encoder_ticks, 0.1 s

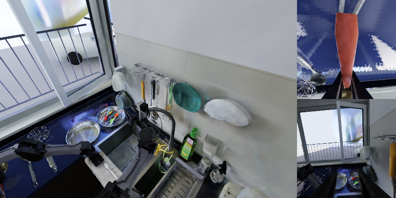R joints 14 66 59 54 -67 48, 212 -13 504, 3 95 30, 100 -1 -7, 50. L joints 159 149 141 -72 13 -112, -486 461 60, -6 27 -96, -100 1 7, 18. Camera -95 -428 984, 57 52 -63, 67 -74 -1
2212,2796,2722,2660,1285,2596,50,3853,3739,3653,1224,2201,778,18

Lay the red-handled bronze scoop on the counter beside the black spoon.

2212,2796,2722,2659,1285,2596,50,3856,3763,3605,1231,2209,763,0
